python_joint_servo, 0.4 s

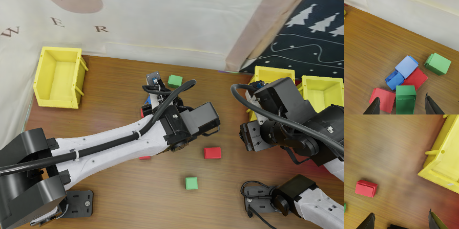R joints 30 59 49 -67 3 14, 169 -219 131, 22 8 -97, 27 -96 -2, 62. L joints -65 111 76 -48 -45 -81, 266 23 91, 68 22 -70, 32 -95 2, 52. Camera 49 -2 728, 27 -2 -96, -2 -100 1
right.servo_j([0.523, 1.033, 0.852, -1.164, 0.046, 0.251])
right.gripper.move(0.062)
left.servo_j([-1.138, 1.935, 1.327, -0.842, -0.781, -1.414])
left.gripper.move(0.052)

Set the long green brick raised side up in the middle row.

right.servo_j([0.523, 1.034, 0.860, -1.169, 0.041, 0.251])
left.servo_j([-1.135, 1.949, 1.320, -0.816, -0.798, -1.406])
